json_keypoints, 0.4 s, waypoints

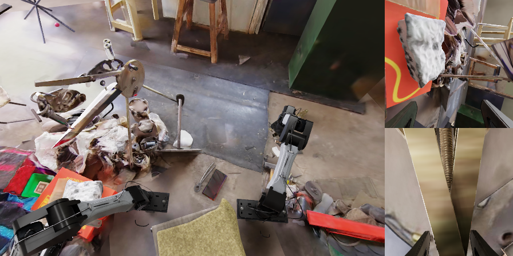R 513 -464 24, 24 -22 -94, -79 -61 -6, 50. L -78 527 260, 88 13 -47, 46 8 88, 79. Camera -165 49 1137, 51 2 -86, 8 -100 2
{"right": {"points": [483.9, -437.6, 137.7, 540.6, -442.7, 26.5, 485.5, -485.3, 22.2]}, "left": {"points": [-183.5, 512.4, 315.7, -55.7, 531.4, 303.4, -101.3, 523.5, 215.8]}}

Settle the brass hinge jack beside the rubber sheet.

{"right": {"points": [466.5, -421.0, 227.5, 526.3, -426.6, 117.9, 471.3, -469.4, 112.3]}, "left": {"points": [-182.8, 511.9, 315.2, -54.8, 531.8, 303.7, -100.6, 523.6, 215.1]}}
